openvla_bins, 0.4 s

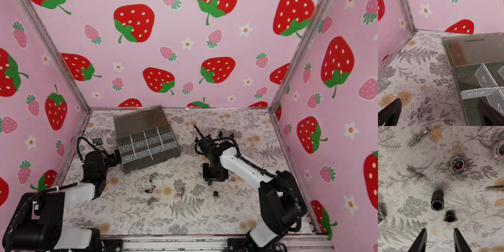R 104 232 854, -2 60 80, 100 3 0, 36. L -389 119 917, -21 -45 87, 98 -15 15, 95. Camera 892, 0 -63 -78

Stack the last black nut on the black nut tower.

138 160 141 118 137 130 98 128 128 128 128 128 128 255
